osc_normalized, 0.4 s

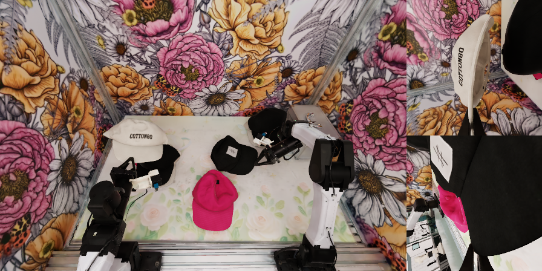R 359 -191 100, -23 78 -58, 23 -53 -81, 6. L 275 306 260, 99 2 -11, -11 13 -98, 3. Camera -61 58 795, 64 -1 -76, -1 -100 0

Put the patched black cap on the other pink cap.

[0.000, 0.000, 0.000, 0.000, 0.000, 0.000, 1.00, 0.000, 0.000, 0.000, 0.000, 0.000, 0.000, 1.00]
